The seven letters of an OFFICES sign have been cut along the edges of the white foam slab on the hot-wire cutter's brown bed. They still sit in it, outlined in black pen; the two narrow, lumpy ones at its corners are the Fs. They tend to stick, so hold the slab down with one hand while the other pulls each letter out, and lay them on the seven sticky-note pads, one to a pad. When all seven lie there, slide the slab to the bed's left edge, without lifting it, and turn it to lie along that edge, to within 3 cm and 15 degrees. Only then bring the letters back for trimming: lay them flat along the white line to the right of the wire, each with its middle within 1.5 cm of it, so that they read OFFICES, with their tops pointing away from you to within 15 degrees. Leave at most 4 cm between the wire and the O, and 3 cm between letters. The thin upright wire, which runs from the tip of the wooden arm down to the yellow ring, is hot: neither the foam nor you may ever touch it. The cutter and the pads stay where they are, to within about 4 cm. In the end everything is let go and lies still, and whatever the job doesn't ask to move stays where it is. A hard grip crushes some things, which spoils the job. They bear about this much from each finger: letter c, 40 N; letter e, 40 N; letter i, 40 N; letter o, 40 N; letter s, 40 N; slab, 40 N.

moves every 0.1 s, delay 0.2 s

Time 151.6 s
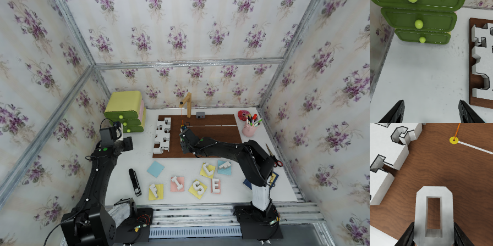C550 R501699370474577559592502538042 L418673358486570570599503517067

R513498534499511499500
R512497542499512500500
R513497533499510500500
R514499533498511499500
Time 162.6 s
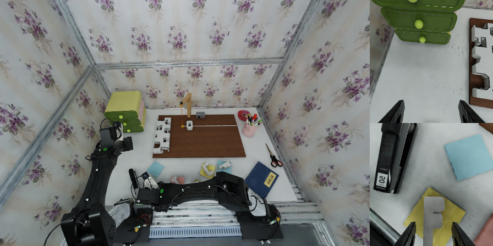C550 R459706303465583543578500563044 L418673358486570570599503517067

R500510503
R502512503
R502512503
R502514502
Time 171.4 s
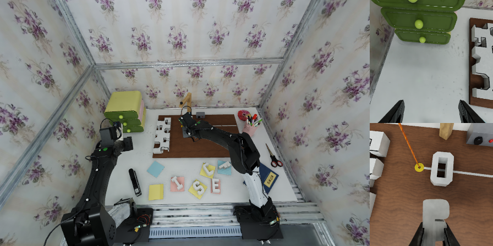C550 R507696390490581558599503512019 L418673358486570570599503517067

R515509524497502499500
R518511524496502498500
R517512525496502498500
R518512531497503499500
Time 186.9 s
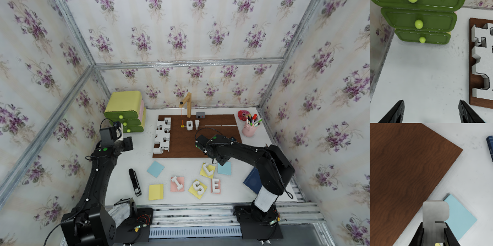C550 R552696348543583536560503420019 L418673358486570570599503517067

R484506553501480499500
R484506554501479499500
R484507554501479499500
R482508554500479500500
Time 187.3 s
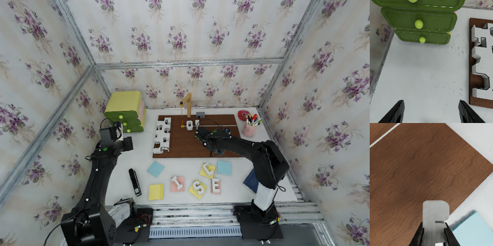C550 R548696362537583543573503432019 L418673358486570570599503517067

R480508554500479501500
R479508554500478502500
R480508554500478502500
R480509554500478502500
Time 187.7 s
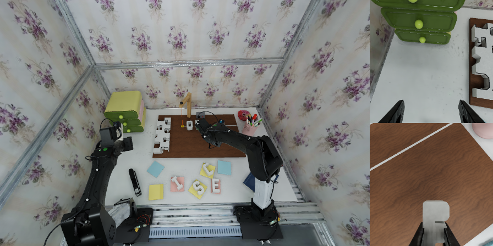C550 R545696376530582549584501446019 L418673358486570570599503517067

R479510554500478502500
R478510553500478502500
R478510553500478502500
R478510554501478503500
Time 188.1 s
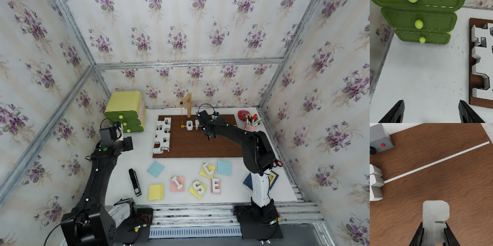C550 R541695390521582553593500463019 L418673358486570570599503517067

R479510553501478503500
R480516548501479503500
R482521542500480503500
R483524534500482503500
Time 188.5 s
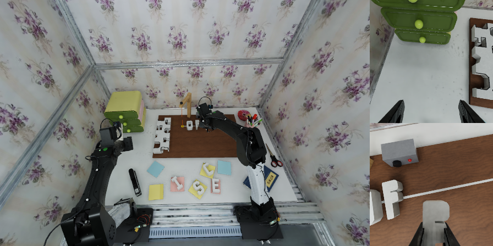C550 R537695405511582556598500481019 L418673358486570570599503517067

R485522528500485503500
R488521520501490503500
R489520515502493504500
R491521512503496504500
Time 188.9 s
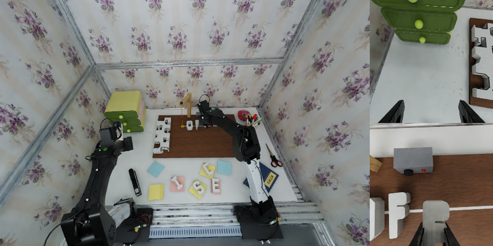C550 R534700412504584555600499495019 L418673358486570570599503517067

R492523511503497504500
R494526509502498504500
R494527508501498504500
R494527509501498504500
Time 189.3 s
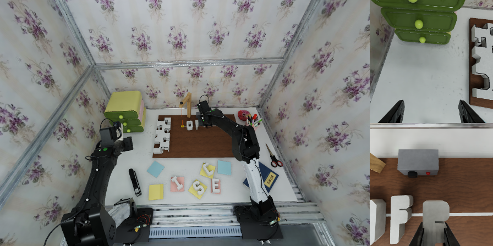C550 R533701413502583556600499498019 L418673358486570570599503517067

R494526509501498504500
R495524508501498504500
R495521507501499503500
R495519507501499503500
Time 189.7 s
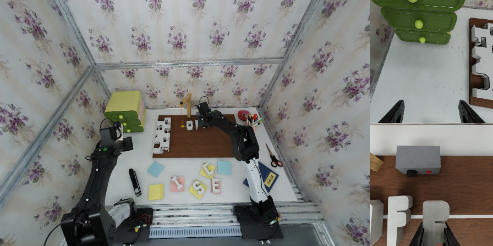C550 R533704414501583556600499499019 L418673358486570570599503517067

R495518508501499503500
R495518507501499503500
R496516506501499503500
R497508505501499503500
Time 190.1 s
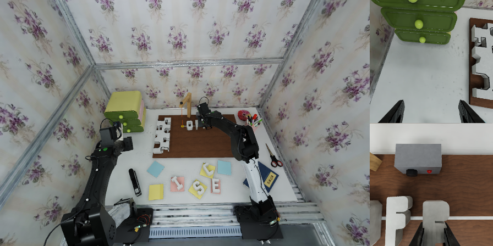C550 R532706414501583556600500499019 L418673358486570570599503517067

R498501505502499502500
R498496504
R499497502
hold
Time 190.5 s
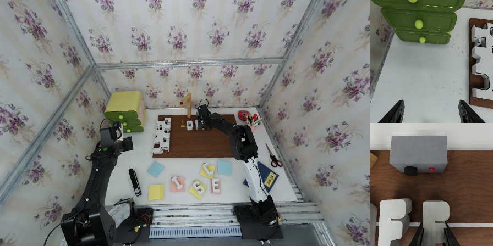C550 R532709415499583556600502500019 L418673358486570570599503517067

hold
hold
R500500499499500500517
R500499499500500500517
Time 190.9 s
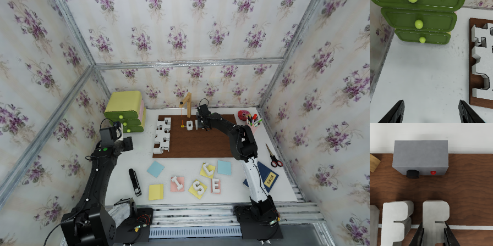C550 R531709416498582557600502500019 L418673358486570570599503517067

R500500499500500500510
hold
hold
hold
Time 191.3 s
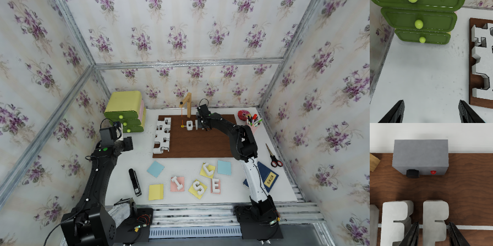C550 R532709415498583556600502500035 L419673358486570570599503517067

R500486500
R500473500
R500459495
R499446492
R498442480
R497439472503501501500
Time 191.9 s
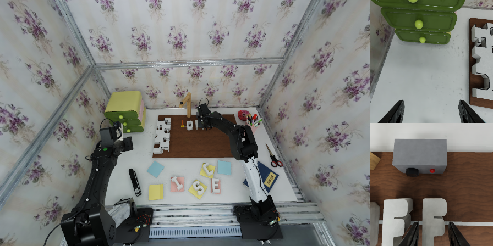C550 R532707414499584554600501500035 L419673358486570570599503517067

R492453464503498501500
R485473457502496501500
R486489467501496500500
R483493471502496501500
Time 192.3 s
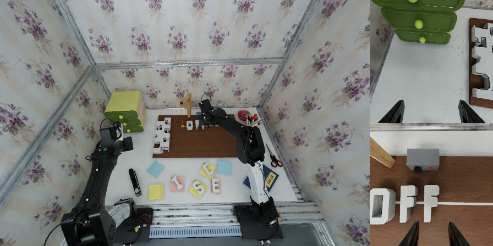C550 R533694407498583555600502502035 L419673358486570570599503517067

R482489473504496502500
R482484470505495502500
R477479468506494503500
R476479468507493504500
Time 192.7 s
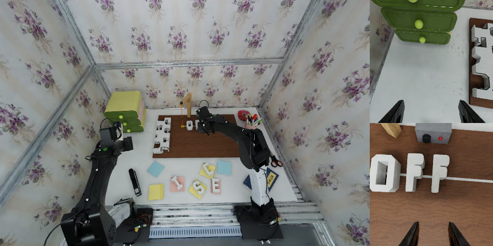C550 R530698394496586551600500508035 L419673358486570570599503517067

R478483466506494503500
R478486464505494503500
R477486464505494503500
R478487464505494503500
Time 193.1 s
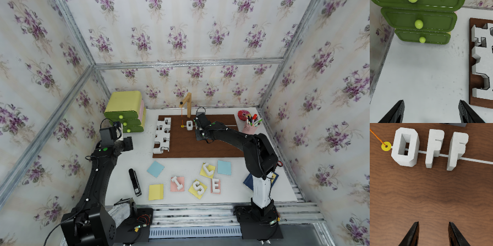C550 R524697381491585551599500516035 L419673358486570570599503517067

R479487464505494503500
R479487465506494503500
R480488465505495503500
R480488464505495503500
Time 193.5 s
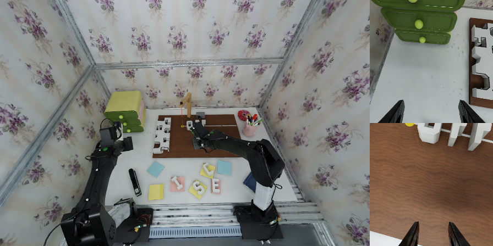C550 R519698368486585550597501526035 L419673358486570570599503517067

R480488464505495503500
R481489464505495503500
R481490464504495503500
R481491464504495503500
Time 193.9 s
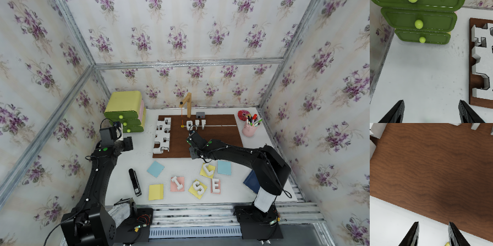C550 R513698354481585549594501535035 L419673358486570570599503517067

R481491464504496503500
R481491463504496503500
R482491463503496503500
R483491464503496503500
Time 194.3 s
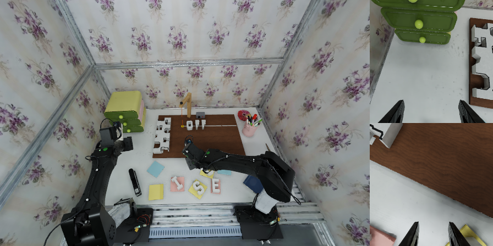C550 R508699341477585548590501543035 L419673358486570570599503517067

R483492463503496503500
R484493462503496503500
R486494464503496503500
R487493468503497503500
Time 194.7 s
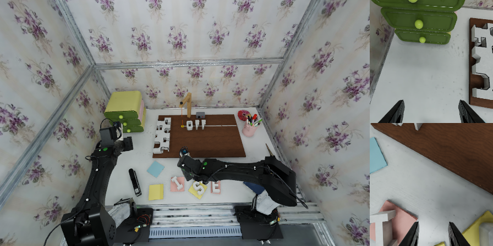C550 R502700327472584546586501551035 L419673358486570570599503517067

R489492474503499503500
R490491479503499503500
R493492484502500502500
R495494487502500502500
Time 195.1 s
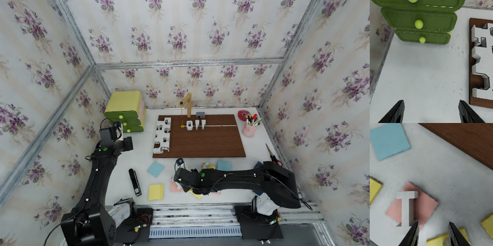C550 R498700316468584544582502557035 L419673358486570570599503517067

R496495489
R496496490
R497497492502501501500
R498498493
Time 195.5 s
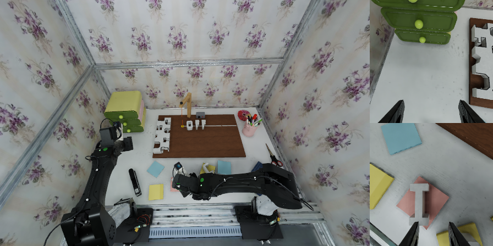C550 R496700311466584543581503559035 L419673358486570570599503517067

R498498493502500500500
R497499493
R498499495
R499499497
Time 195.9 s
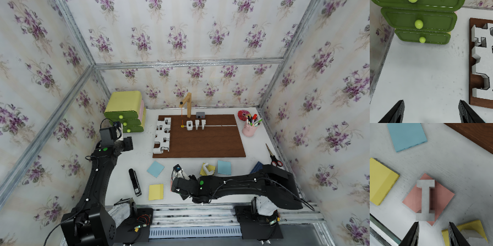C550 R495700308465584542580503560035 L419673358486570570599503517067

hold
hold
hold
hold
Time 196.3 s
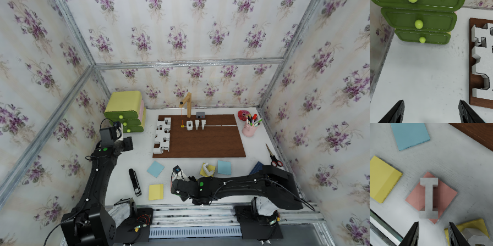C550 R495700307464583542580504560035 L419673358486570570599503517067

hold
hold
hold
hold
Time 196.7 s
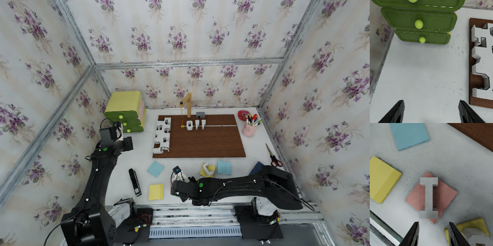C550 R495700307465583543580503560035 L419673358486570570599503517067

R494506502501500500512
R490512503501500501512
R487515503501501501507
R488509502
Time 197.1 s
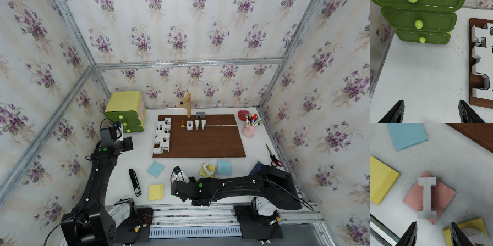C550 R495702307467583544581501559043 L419673358486570570599503517067

R490505502501500504500
R491503502501500505500
R493505502500500504500
R497506501
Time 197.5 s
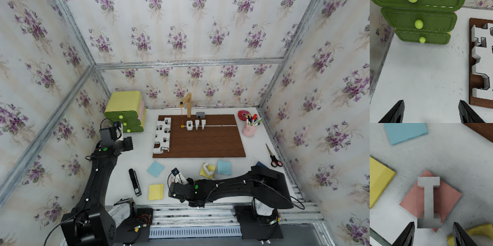C550 R493706307468583545581500559047 L419673358486570570599503517067

R499508500
R500510500
R501513500
R502513500
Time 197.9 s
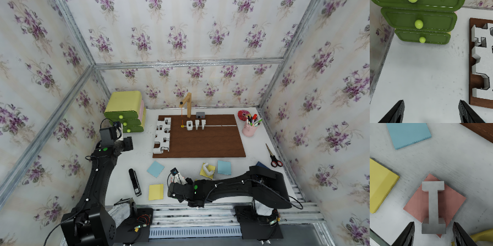C550 R491707308466582545581501558047 L419673358486570570599503517067

R502510500
R501506500
R501504500
R502505500
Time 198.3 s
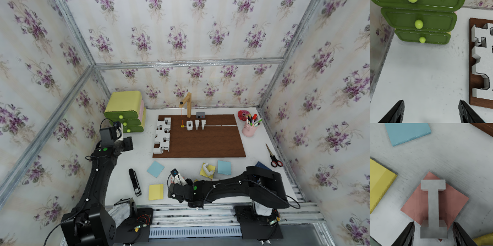C550 R491709308466582545581501558047 L419673358486570570599503517067

R502505500
R502504500
R501502500
hold
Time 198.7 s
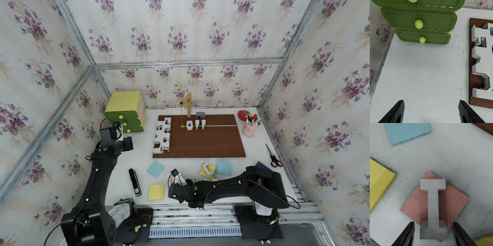C550 R492710308466582545581502558047 L419673358486570570599503517067

hold
hold
R500501499500499500494
R500501499500499500494
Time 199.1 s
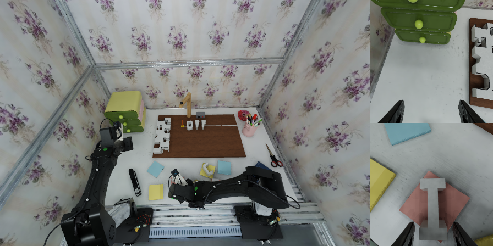C550 R492710308465582545581502558047 L419673358486570570599503517067

R500500499500500500488
R499499500500500500488
R499499500500500500488
R499499500500500500489
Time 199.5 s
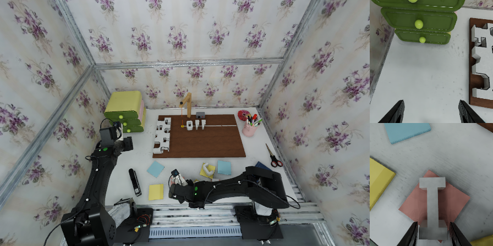C550 R492711308465582545581502559035 L419673358486570570599503517067

R499499500500500500491
R499499500500500500494
R500499500500500500494
R499487500500500500504
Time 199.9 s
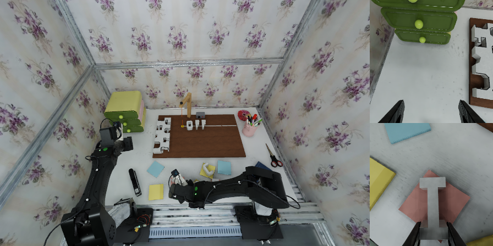C550 R492711308465582545581502559030 L419673358486570570599503517067

R499475500
R499464500
R499455500
R500463500
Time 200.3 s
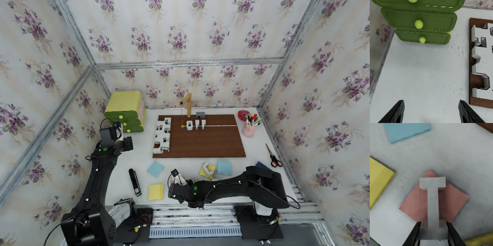C550 R492709307467583545581501559030 L419673358486570570599503517067

R502476500
R504489499
R504492499
R502491500
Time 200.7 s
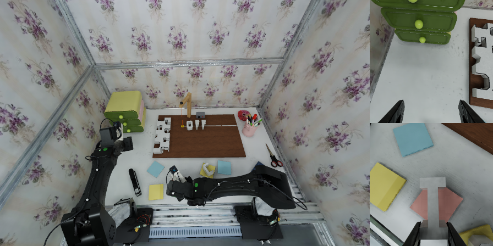C550 R491701307466583545581502559030 L419673358486570570599503517067

R500491501
R498491501
R498494500
R498497500
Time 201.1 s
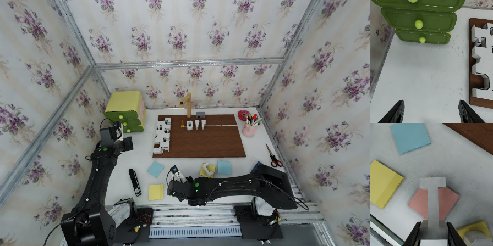C550 R492700307467583545581501559030 L419673358486570570599503517067

R499498500
R499499501
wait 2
R507499513500502500500
R514499526500505500500
R514500525500504500500
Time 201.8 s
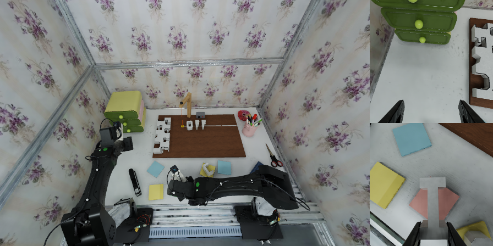C550 R492699307466583545581502559030 L419673358486570570599503517067

R518503529500505500500
R521507528500504499500
R523508531499505499500
R524507535499506499500
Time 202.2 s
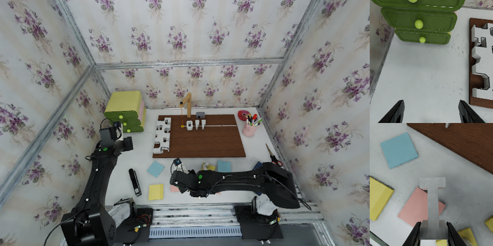C550 R495697316467582547584502554030 L419673358486570570599503517067

R523506535499505500500
R523506535500505500500
R524507536500505499500
R523506536499505500500
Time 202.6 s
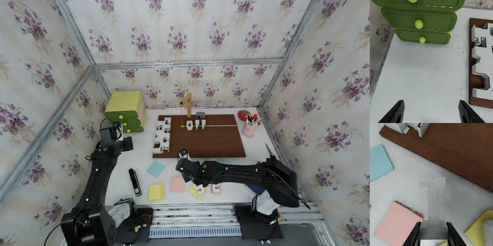C550 R502697329472582550589502546030 L419673358486570570599503517067

R523507537499505500500
R515507524
R513507524499502500500
R513508527499502500500
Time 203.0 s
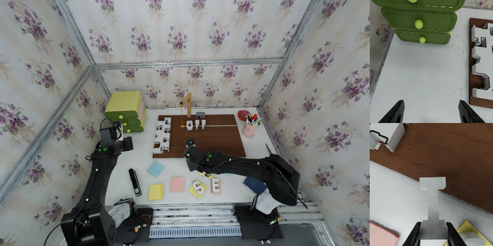C550 R510696342476582552592502538030 L419673358486570570599503517067

R517507535499504500500
R520507542499506500500
R518508541499506500500
R517509540499505500500
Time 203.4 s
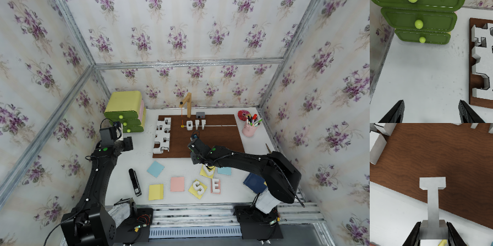C550 R516696351479582554594502533030 L419673358486570570599503517067

R518510540499505500500
R519510540499505500500
R519510540499505500500
R519510540498505500500
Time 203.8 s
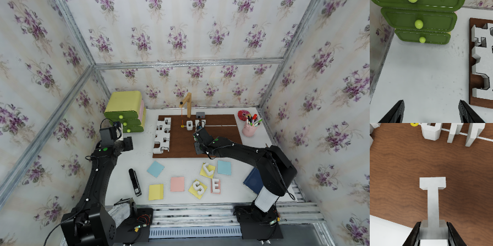C550 R522696364484581556597502525030 L419673358486570570599503517067

R519510540498505500500
R520511540498505500500
R522514538497505499500
R522516536496505499500
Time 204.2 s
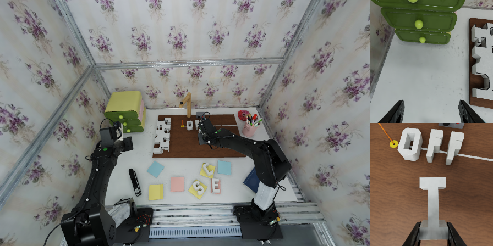C550 R528694378487580558598503518030 L419673358486570570599503517067

R523516536496506499500
R523516536496506499500
R523517536496506499500
R522519534495506499500
